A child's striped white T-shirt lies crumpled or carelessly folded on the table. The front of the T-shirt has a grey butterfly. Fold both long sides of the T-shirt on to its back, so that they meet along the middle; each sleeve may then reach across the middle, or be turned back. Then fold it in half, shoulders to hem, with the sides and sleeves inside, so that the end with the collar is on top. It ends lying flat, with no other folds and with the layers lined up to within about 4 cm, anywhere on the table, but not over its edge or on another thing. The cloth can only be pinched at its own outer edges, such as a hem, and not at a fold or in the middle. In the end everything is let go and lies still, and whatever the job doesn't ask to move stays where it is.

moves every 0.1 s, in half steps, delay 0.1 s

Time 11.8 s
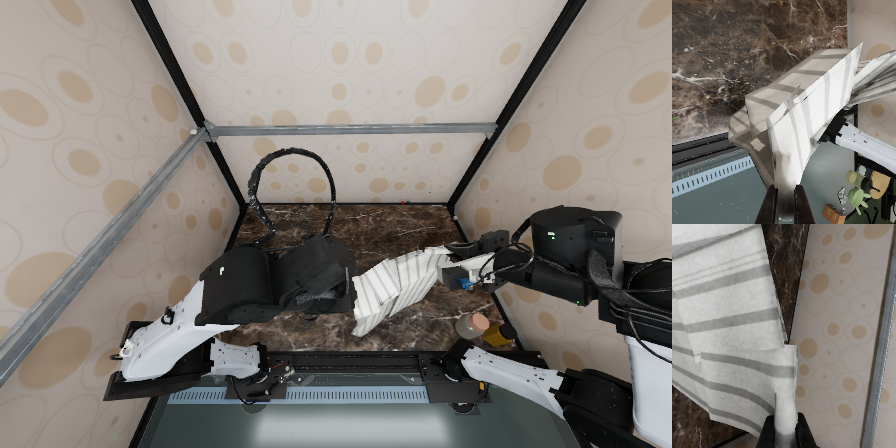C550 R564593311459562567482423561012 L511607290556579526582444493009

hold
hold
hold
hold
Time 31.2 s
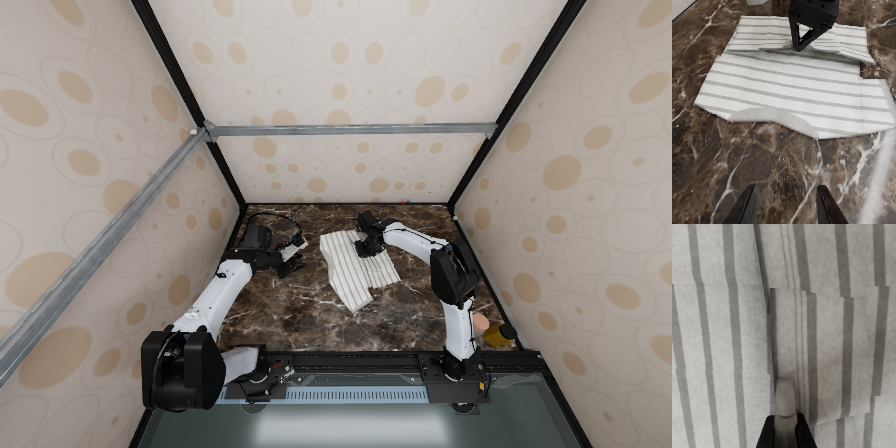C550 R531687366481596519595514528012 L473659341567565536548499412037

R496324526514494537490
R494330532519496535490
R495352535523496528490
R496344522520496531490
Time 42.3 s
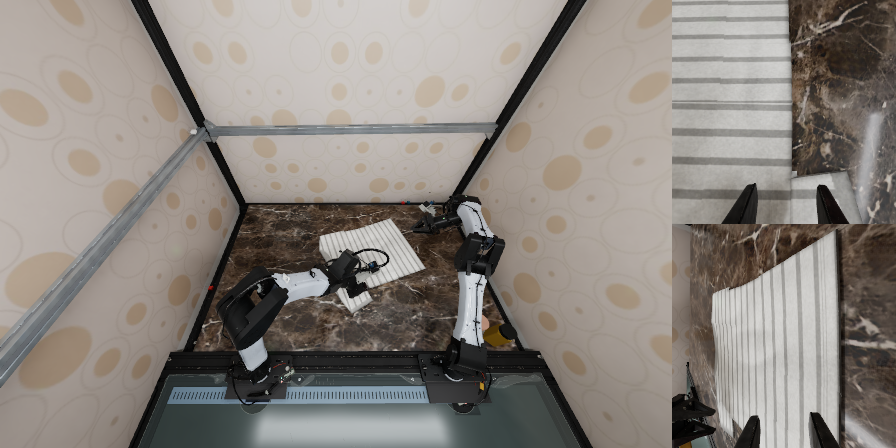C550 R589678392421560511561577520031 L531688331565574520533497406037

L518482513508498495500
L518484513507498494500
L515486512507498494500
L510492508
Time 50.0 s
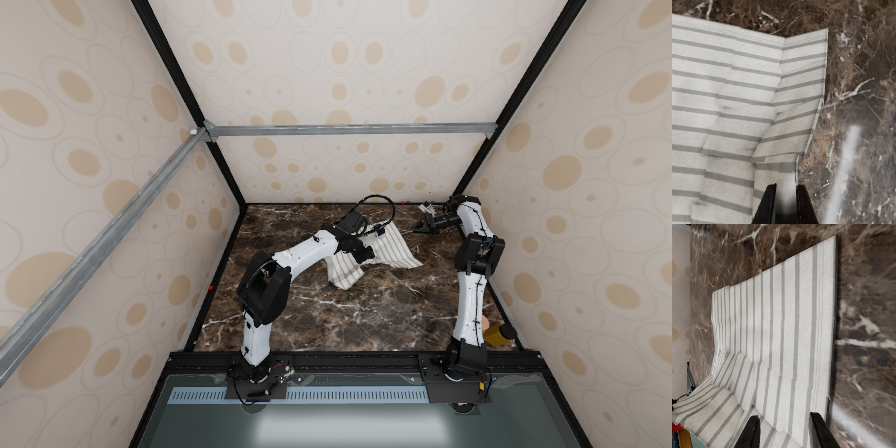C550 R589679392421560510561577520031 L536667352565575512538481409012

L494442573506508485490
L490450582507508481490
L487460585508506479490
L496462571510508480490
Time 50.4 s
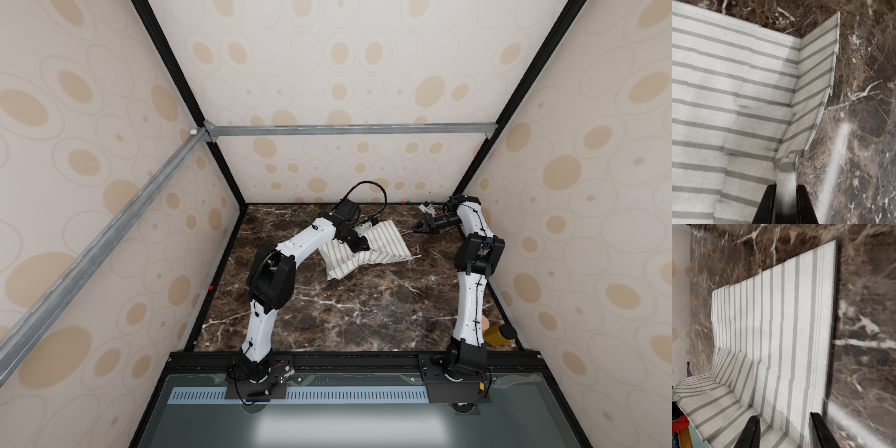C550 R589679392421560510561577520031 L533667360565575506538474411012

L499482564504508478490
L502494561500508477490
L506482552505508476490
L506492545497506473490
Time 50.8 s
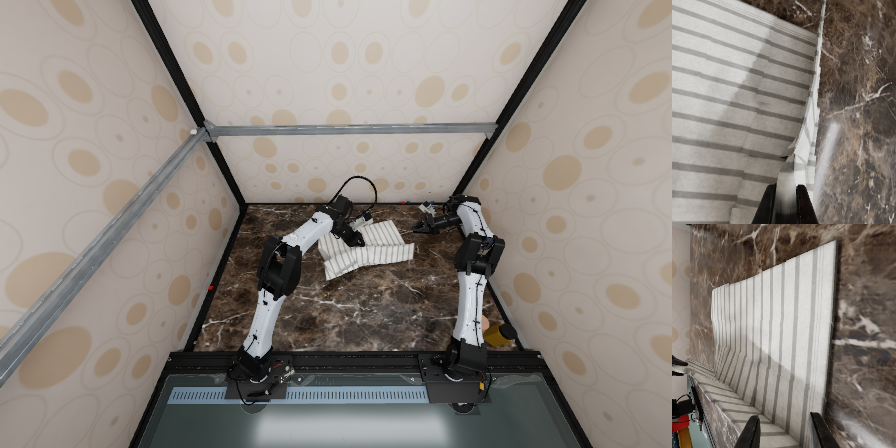C550 R589679392421560510561577520031 L530675369568573498538463415012

L512496537491504469490
L517502534487504467490
L516506530486502469490
L515498527490502470490
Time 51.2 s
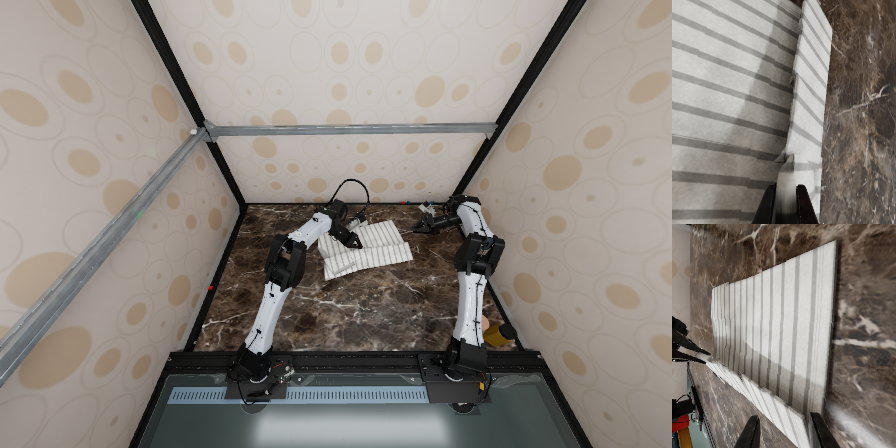C550 R589679392421560510561577520031 L529683371572568489535449421012

L516474525501502475490
L513476528506502479490
L510480530506500483490
L509484531506500483490
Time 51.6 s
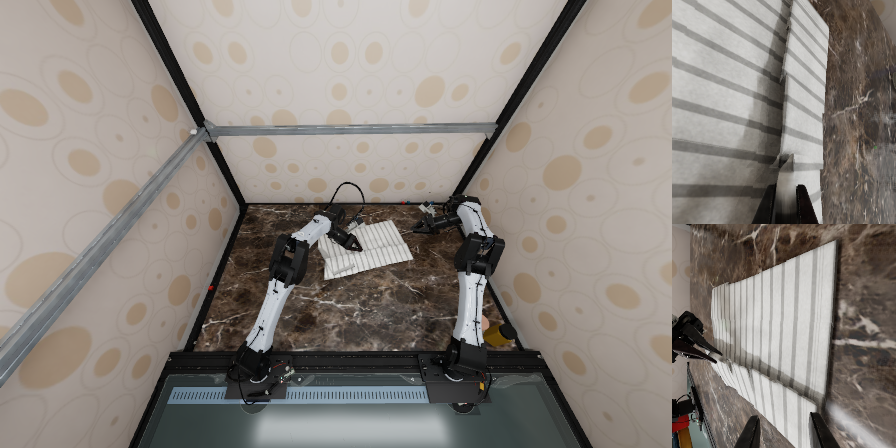C550 R589679392421560510561577520031 L530688371578559479531435430012

L508486531508500486490
L508488531509500486490
L506488530511500487490
L506492530512500490490
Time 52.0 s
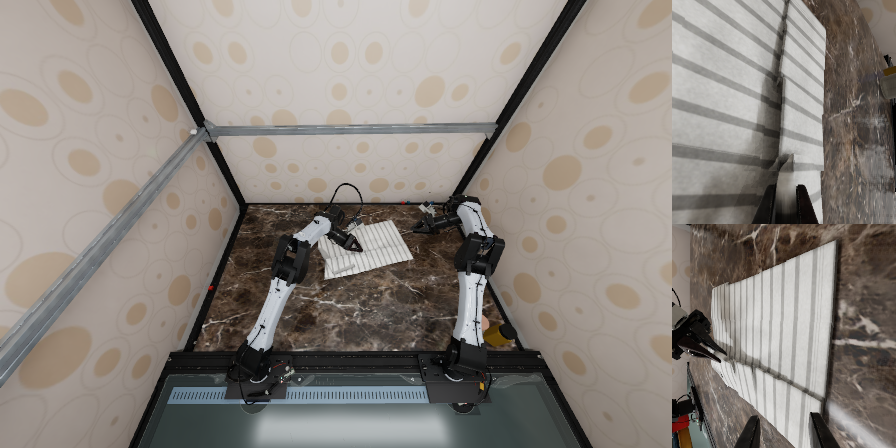C550 R589679392421560510561577520031 L530690371581554475528429436012

L503494531512498490490
L502490533516498491490
L503488531519498494490
L503486531521500495490
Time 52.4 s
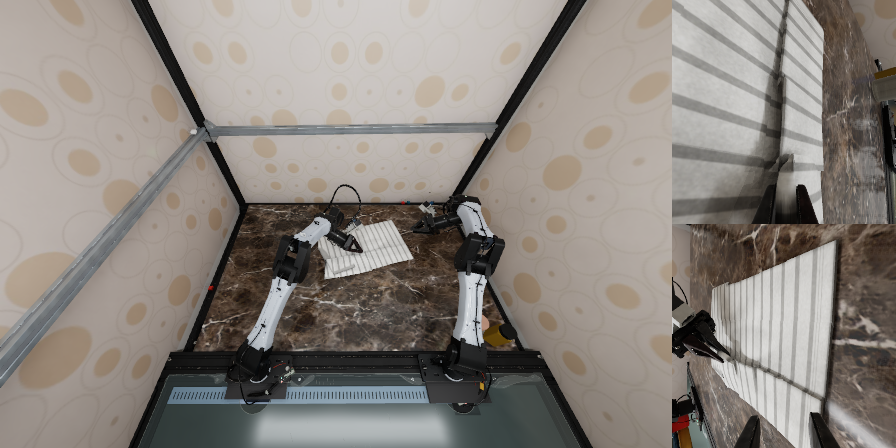C550 R589679392421560510561577520031 L530692371582550473527425440012

L505486532523500496490
L505484532523500496490
L505484532525500497490
L503484531523500496490
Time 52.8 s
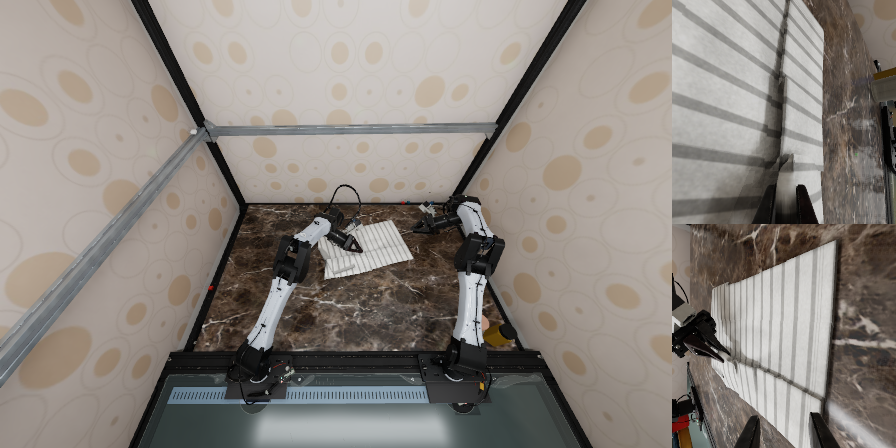C550 R589679392421560510561577520031 L531692371582550473526425440012

L503486527520500497490
L500488522516500498490
L501492513511500498490
L502494507509502499490
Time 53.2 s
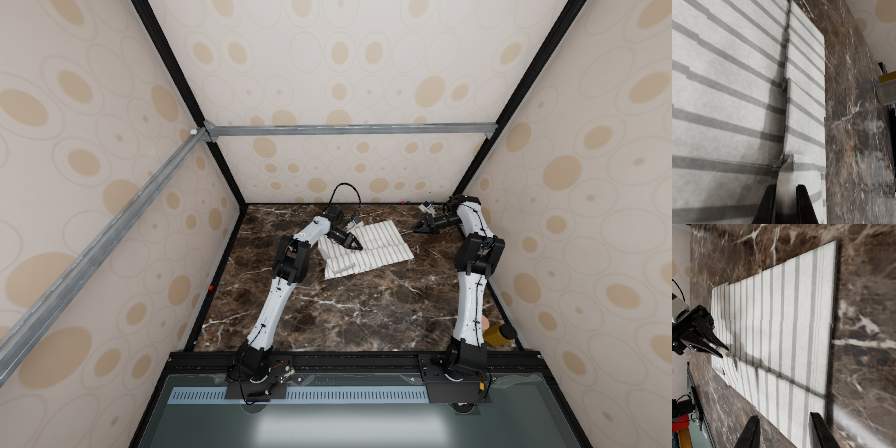C550 R589679392421560510561577520031 L531691374583551477526428435012

L501496503506502500490
L499496502
hold
hold
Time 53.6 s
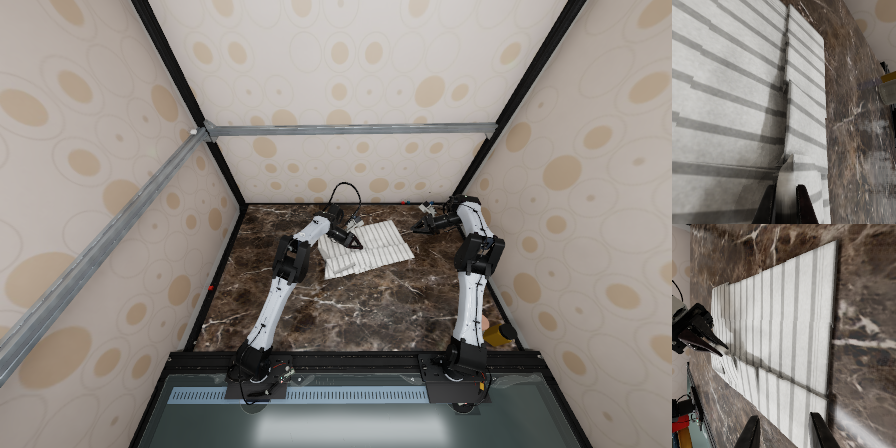C550 R589679392421560510561577520031 L531690375583551478525430433012

hold
hold
hold
hold
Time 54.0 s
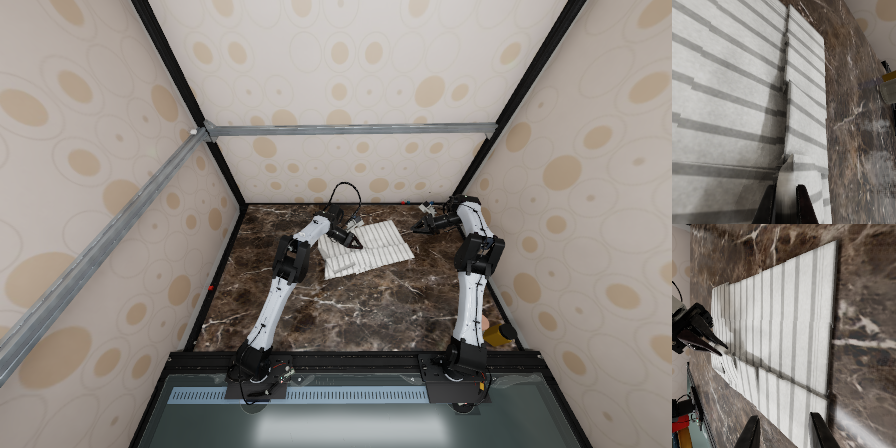C550 R589679392421560510561577520031 L531690375583551478525431432012

L501500498498500499521
L501500498498498499521
L501498498498500499517
L504494495495500496500
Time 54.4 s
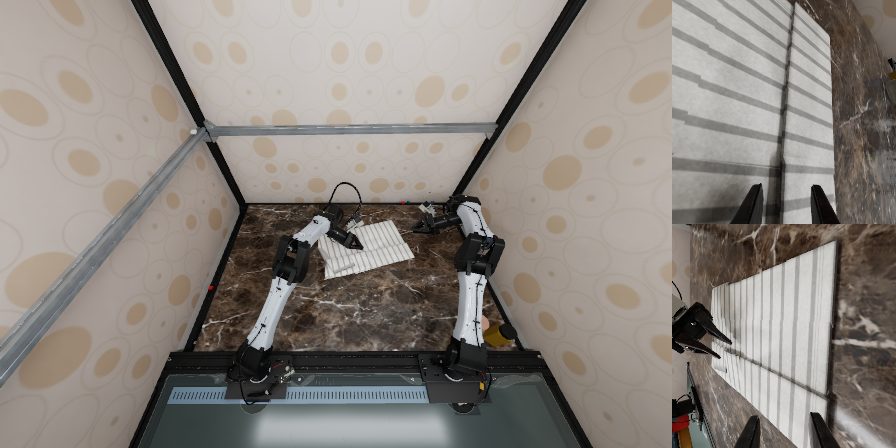C550 R589679392421560510561577520031 L530691375582553479527433431031

L503492493493500495500
L503492493493500495500
L489468496493500495500
L475444499493500495500
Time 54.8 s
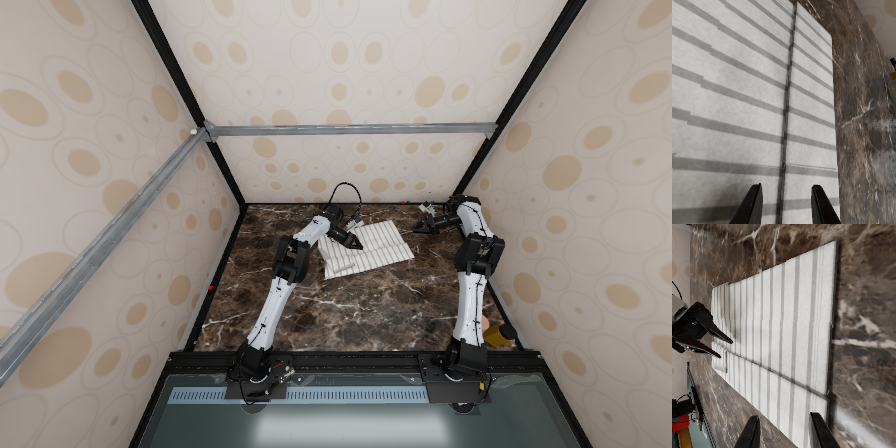C550 R589679392421560510561577520031 L530691375582553480527433431031

L463424507495500496500
L458410516
L462434522516502498500
L468480518524506505500
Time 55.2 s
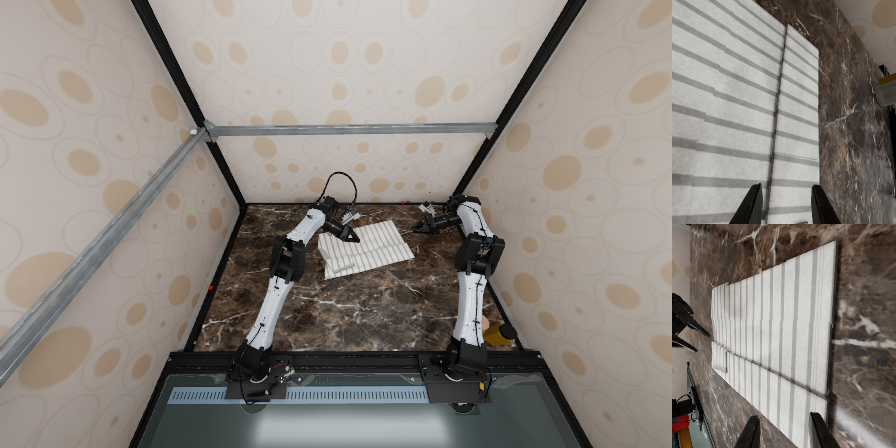C550 R589679392421560510561577520031 L525679380583553482527434429031

L475520520530506511500
L478518535542506514500
L478514547552504516506
L473504558559504514506
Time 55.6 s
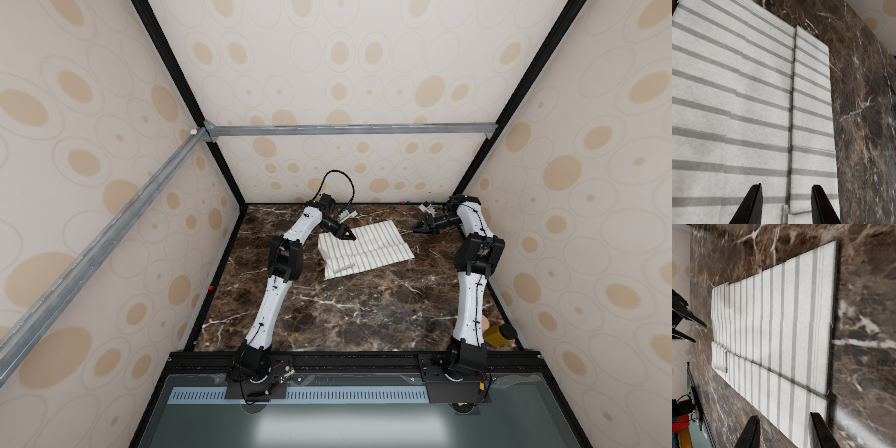C550 R589679392421560510561577520031 L522681382581556486527442423031

L472488567565502514500
L474472574570502514500
L477466572570500514500
L482466570563500513500
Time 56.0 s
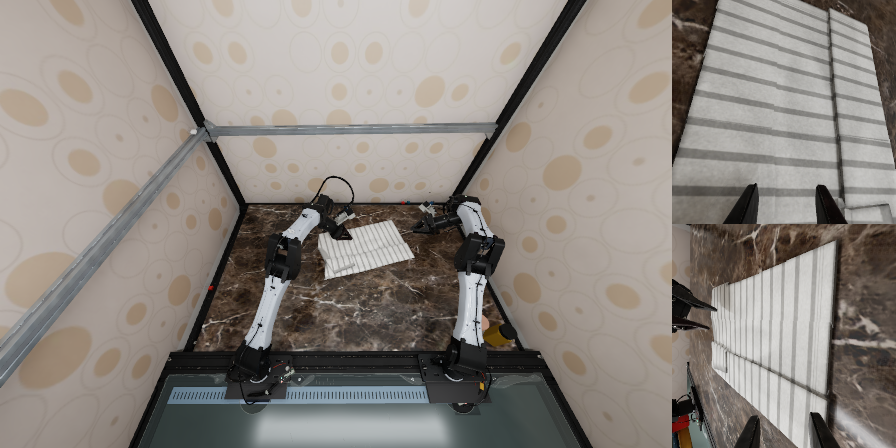C550 R589679392421560510561577520031 L518687389576565499529465411036

L484470560555500512500
L486474554548500510500
L485478544540498509500
L487474540536498507500
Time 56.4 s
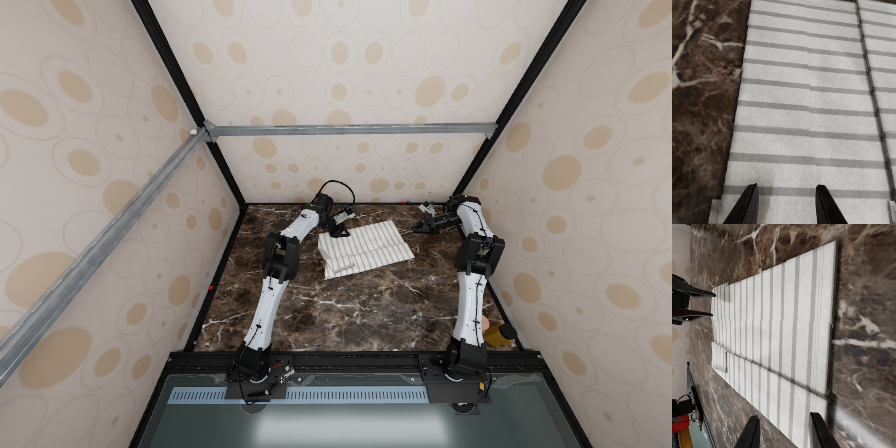C550 R589679392421560510561577520031 L516689395572568512529486405036

L489468539534498507500
L489464539532498506500
L490464537532498506500
L490464531528498504500
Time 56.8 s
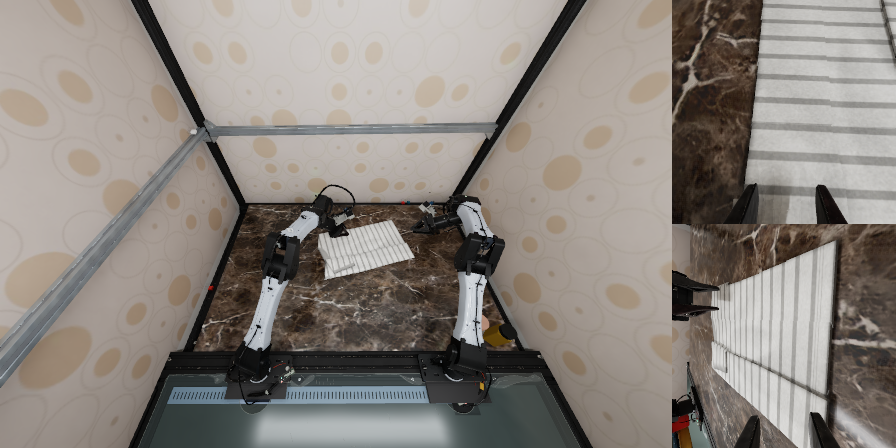C550 R589679392421560510561577520031 L515691399570569518529496404036

L493462525523498502500
L494458521519498501500
L495456519517498500500
L495458518515498499500
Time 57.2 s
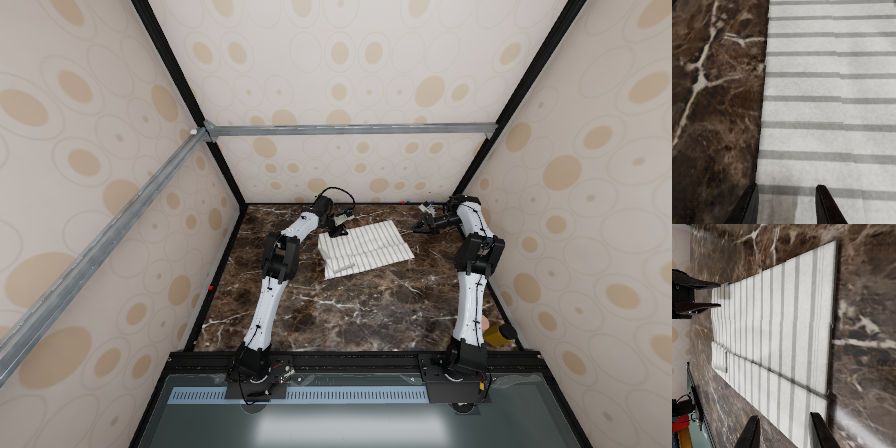C550 R589679392421560510561577520031 L514691400569569522529501404036

L496458516513498499500
L497462514511498498500
L498474510509498499500
L499492504
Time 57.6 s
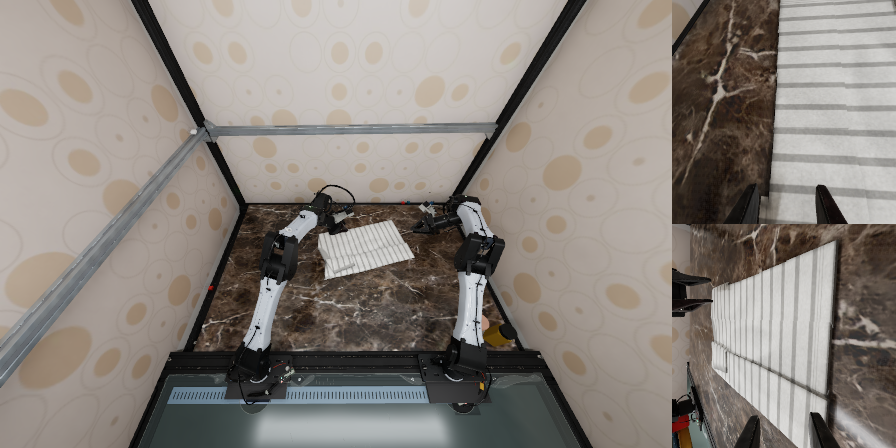C550 R589679392421560510561577520032 L514686402569567526530506405036

L500508500
L500514496
L501510496
L501510496
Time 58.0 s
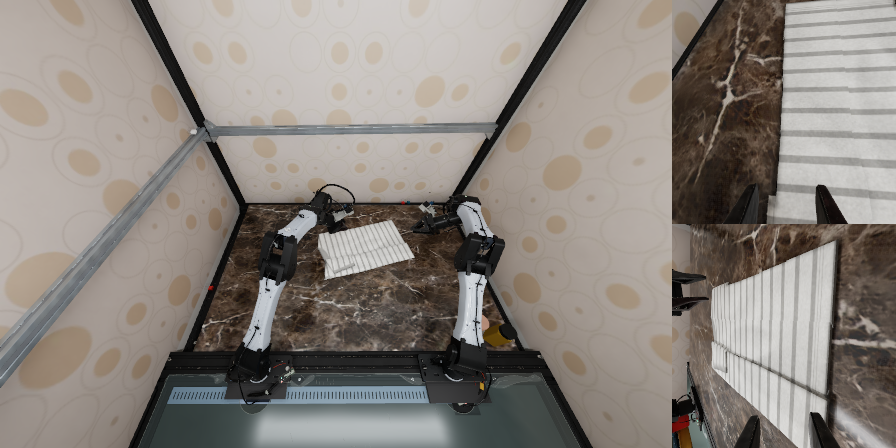C550 R589679392421560510561577520032 L513685403569567528530508405036

L501504498
L501504498
L503504499
L501504498
L503504499
L503504499
L501504498
L501504498
L501504498
L501504498
L521516512504504501500
L538526523507508503500
L537528527507508503500
L538544519505508504500
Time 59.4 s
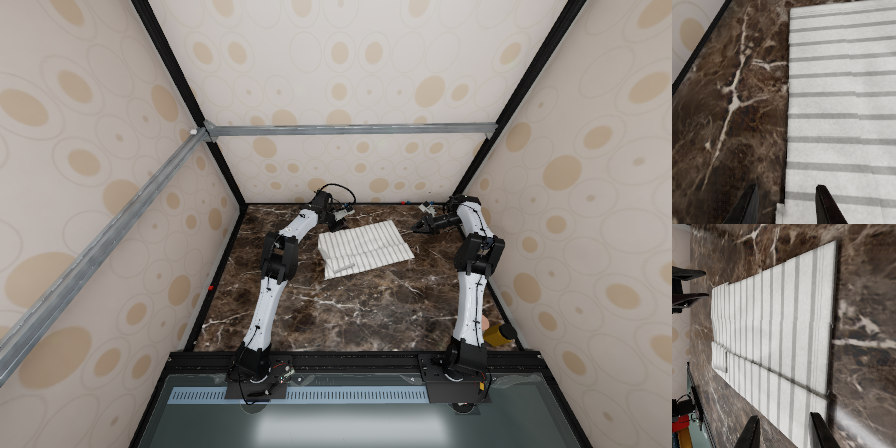C550 R589679392421560510561577520032 L515685406570565529529511405036

L531552508500508504500
L525550512502506505500
L517540511500504504500
L509538505
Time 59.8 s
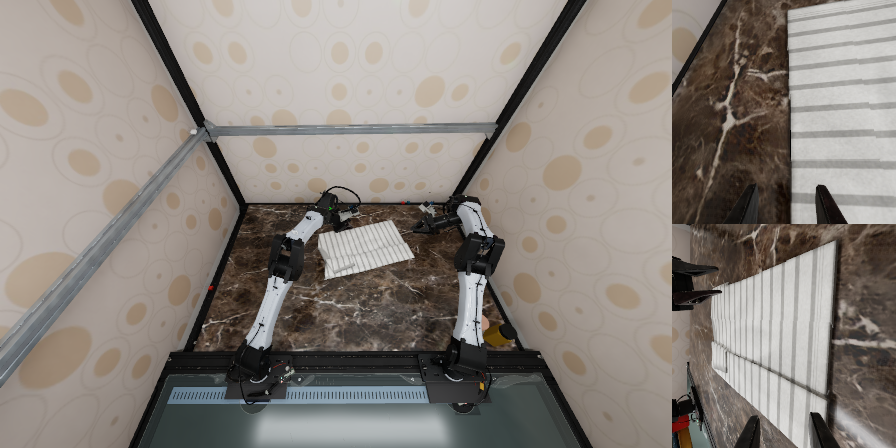C550 R589679392421560510561577520032 L520689408570565529526514404036

L504536501
L503538499
L503542499
L503542499
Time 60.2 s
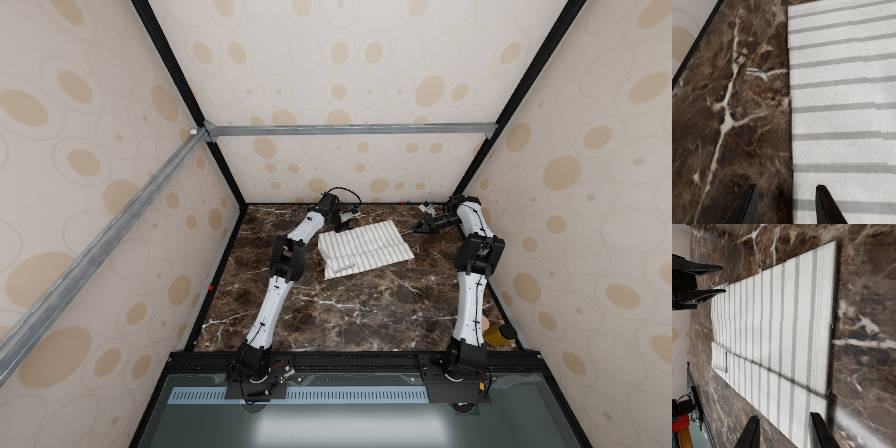C550 R589679392421560510561577520032 L521690409570565529526514404036

L503550499
L501556496
L501556496
L502550494
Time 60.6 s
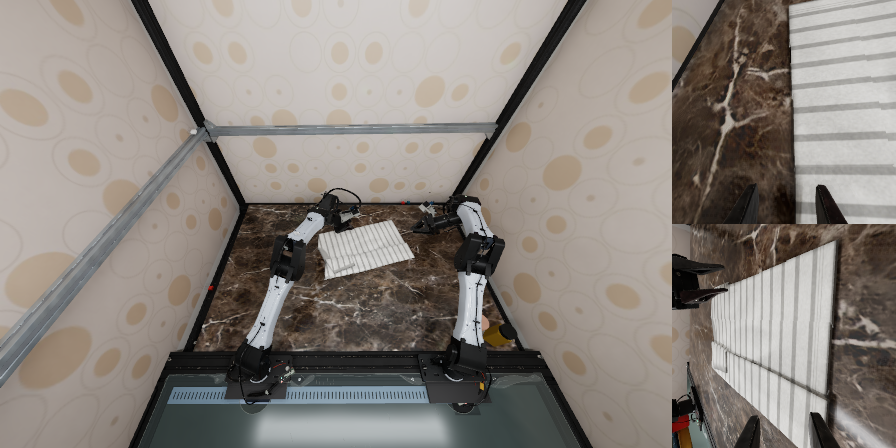C550 R589679392421560510561577520032 L521692409570565529526515405036

L501542496
L501538496
L501538496
L501538496
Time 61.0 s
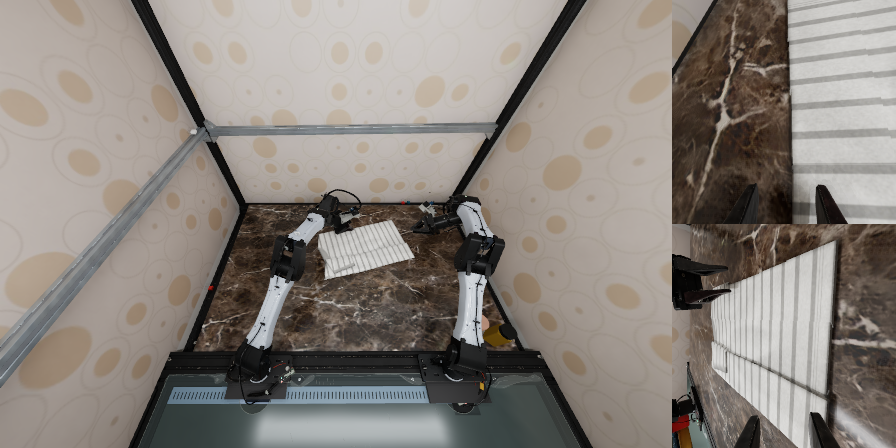C550 R589679392421560510561577520032 L521693409570565529526515404036

L501534496
L501524496497502501463
L501512496499502502463
L499510497499500502484
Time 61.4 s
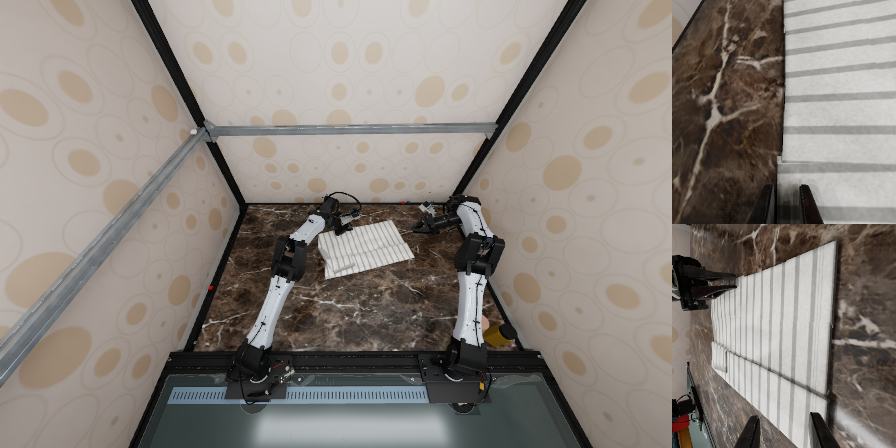C550 R589679392421560510561577520032 L521696409570566528525515404016

L497508497497500501489
L497510497497500501489
L497508497497500501489
L497508497
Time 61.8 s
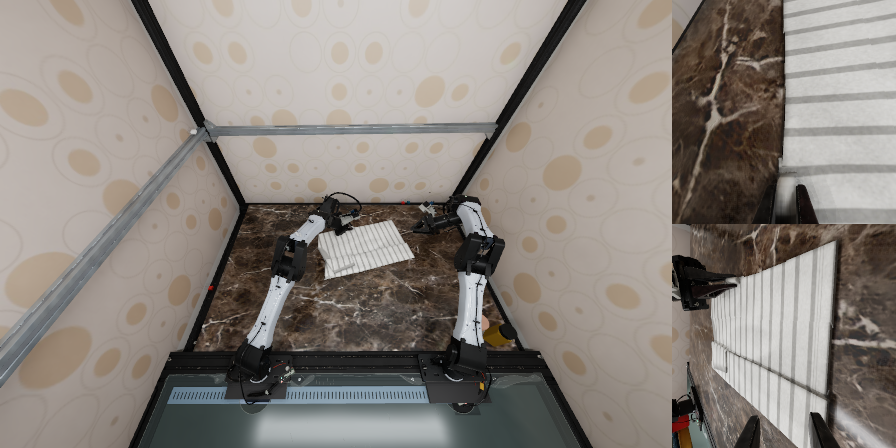C550 R589679392421560510561577520032 L522696409570565528525515404012

L497508497
L497508497
L497508497
L497508497
L497508497
L497508497
L498506495
L498506495
L497506497
L497506497
L497506497
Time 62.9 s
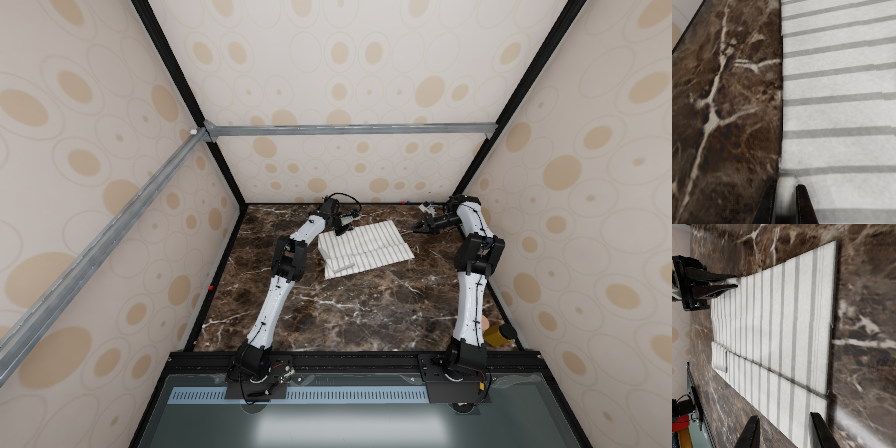C550 R589679392421560510561577520032 L522696409571565528524515404012

L496506499
L496504499
L496502499
L498504499
L496504499
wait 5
L502460488503496503490
L504418478509494505490
L507378471515490506490
L518338475523490502490
L525344497526494493490
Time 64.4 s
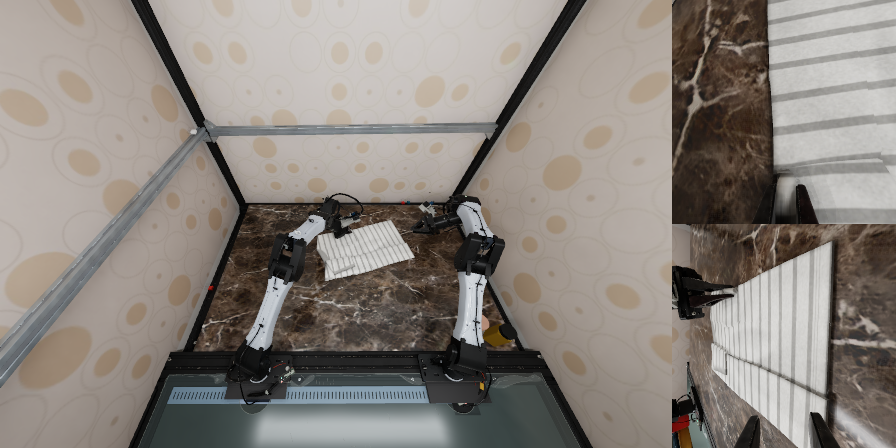C550 R589679392421560510561577520032 L520696404565571527525513404012

L527350519530498484490
L531332510535498481490
L532348506533500481490
L531350514534502479490
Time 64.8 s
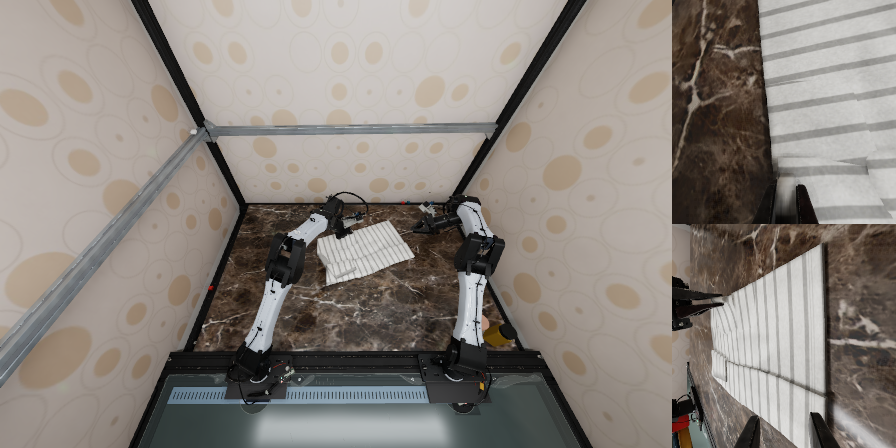C550 R589679392421560510561577520032 L519691398558576529527515405012

L538350529535504475490
L541328511539502476490
L539334511536502477490
L540336513537502476490
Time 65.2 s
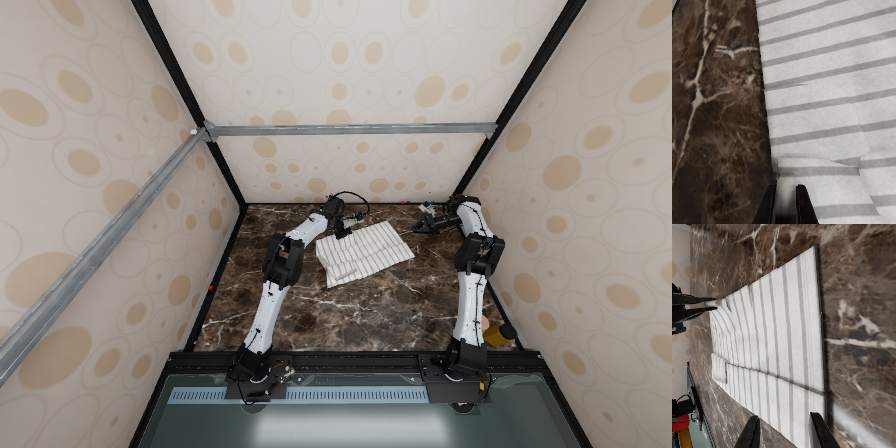C550 R589679392421560510561577520032 L519687396556577530528517405012

L539344526536504473490
L542338497541504477490
L539350498539504476490
L540348502537504476490
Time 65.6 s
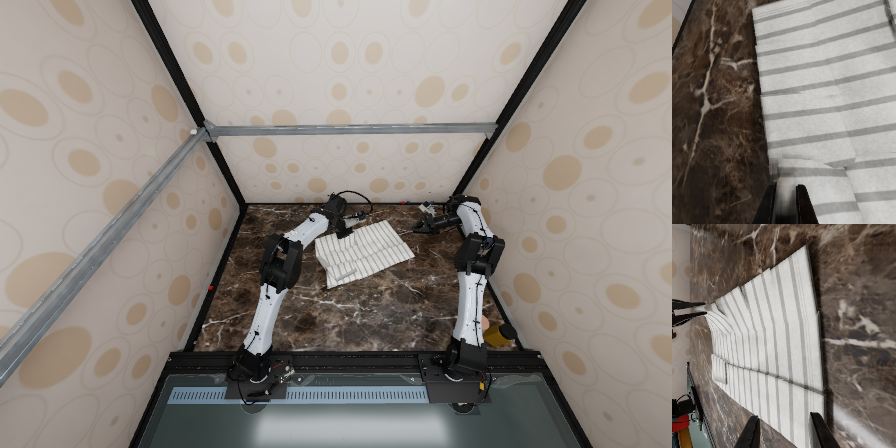C550 R589679392421560510561577520032 L520683392555577532527520406012

L543346527539504470490
L535362533535502470490
L541344499542504475490
L541344499540504474490
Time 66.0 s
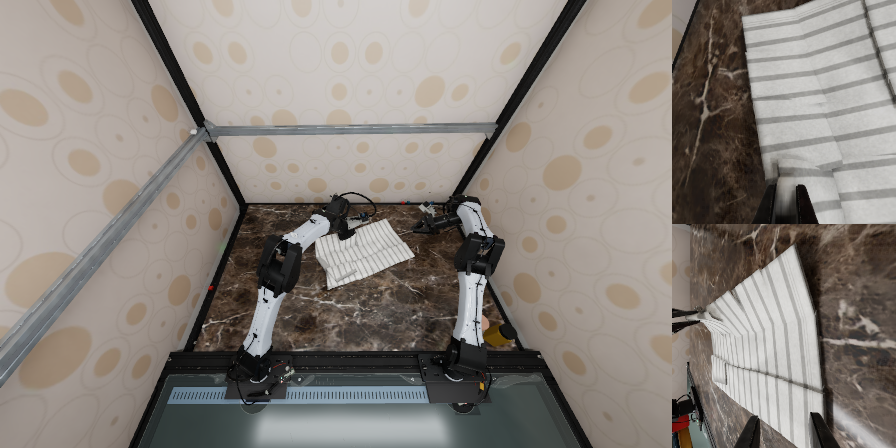C550 R589679392421560510561577520032 L522679390555576535526523406012

L535352505537504476490
L545366494543504478490
L544392470542504484490
L542400456544502487490
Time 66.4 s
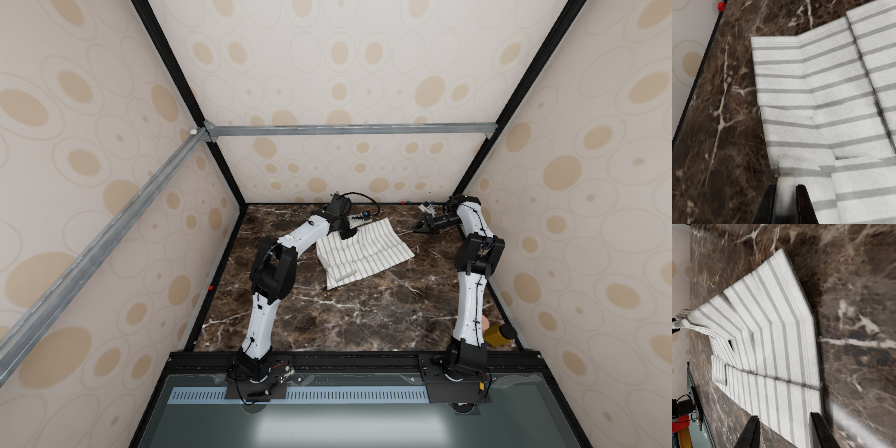C550 R589679392421560510561577520032 L524672385556573539526530408012

L553404456551504485490
L552412464556504483490
L544420480555502480490
L541438494555502480490
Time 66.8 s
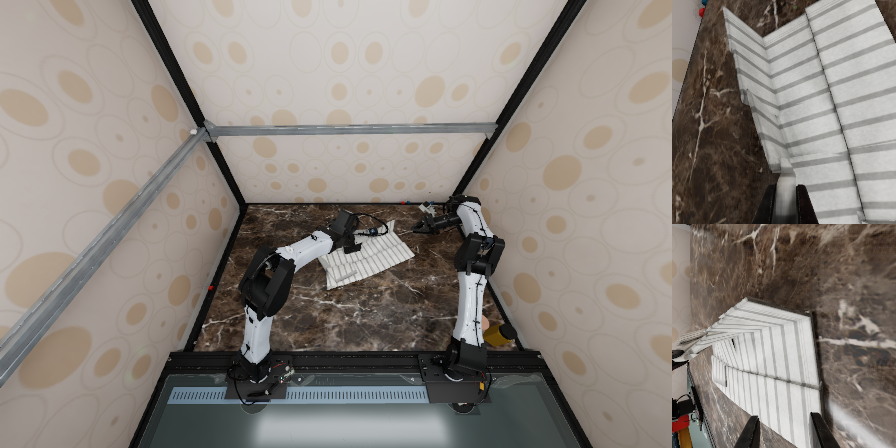C550 R589679392421560510561577520032 L528675371553572544521539410012

L542448503559502480490
L540444507557502481490
L541450516557504479490
L542448529558504477490
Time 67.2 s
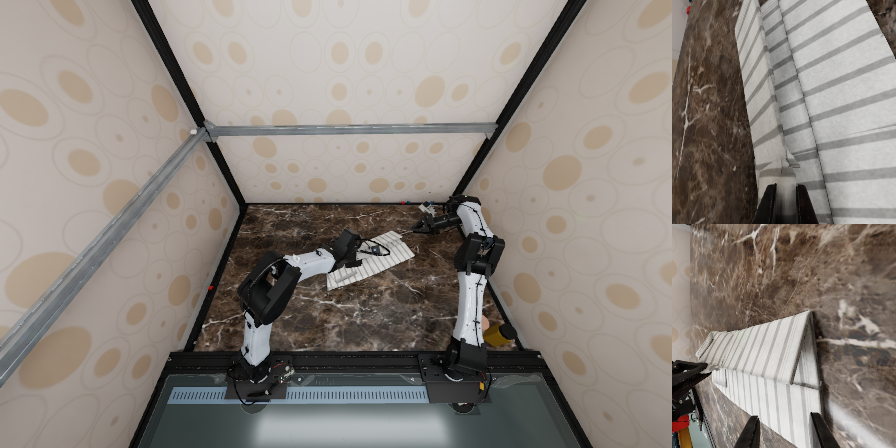C550 R589679392421560510561577520032 L529684365551569552517550415012

L537460531553504478490
L535456533544504480490
L536466529538504480490
L532472523532504482490
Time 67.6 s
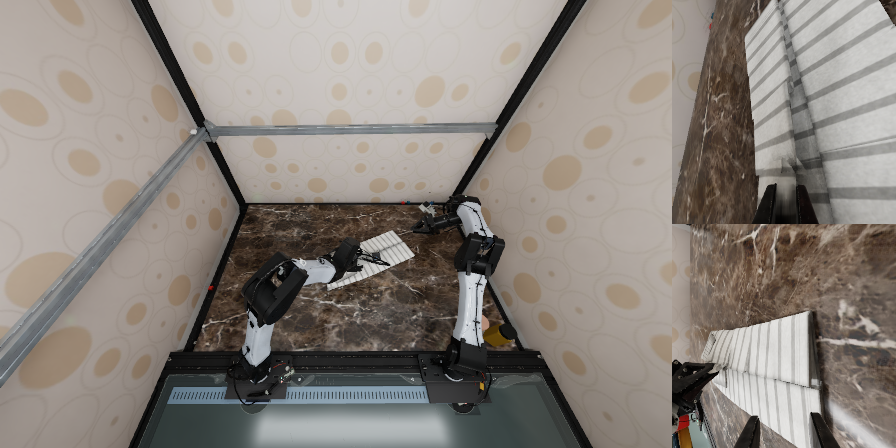C550 R589679392421560510561577520032 L530687366551561561517562424012

L530478518530504484490
L530474516527506485490
L527478513525506486490
L526480510520506486490
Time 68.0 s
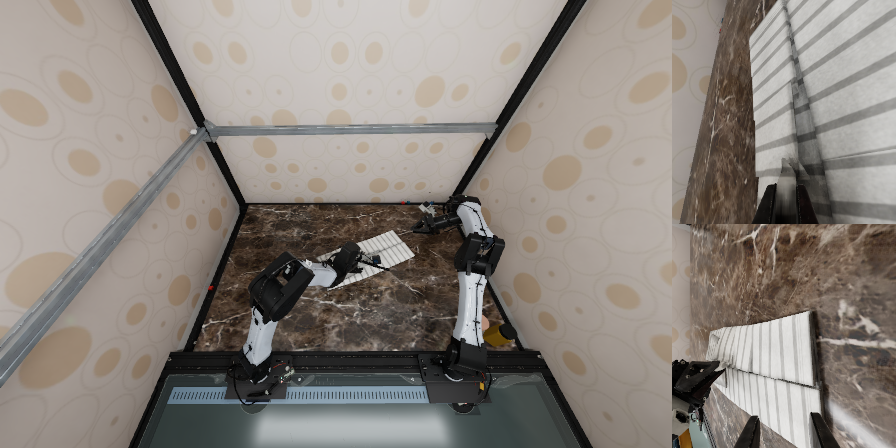C550 R589679392421560510561577520032 L531689367552554566518569430012

L525484507518506487490
L524488505515506489490
L523492502515506489490
L521490502512506490490
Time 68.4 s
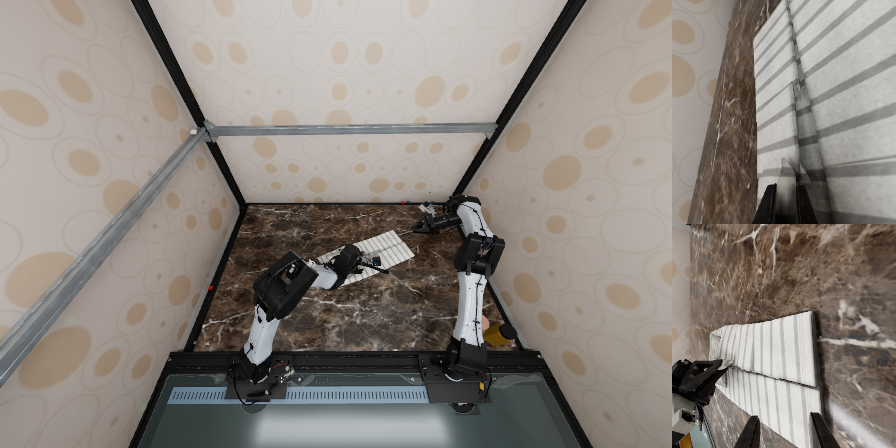C550 R589679392421560510561577520032 L531690368552551569518572433012

L520488499510506491490
L518486498506506490490
L518486498506506490490
L517486500506506490490
